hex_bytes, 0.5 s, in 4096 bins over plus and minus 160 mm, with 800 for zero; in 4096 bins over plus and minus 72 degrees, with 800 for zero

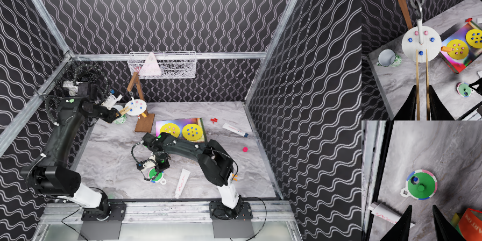R -120 789 315, -19 98 -10, -37 3 93, 40. L -322 579 506, 28 80 52, 86 3 -51, 21. Camera 867, -1 78 63, 100 1 0

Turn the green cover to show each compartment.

82680C82F7D17C7A3F8D0800800800800800800C58
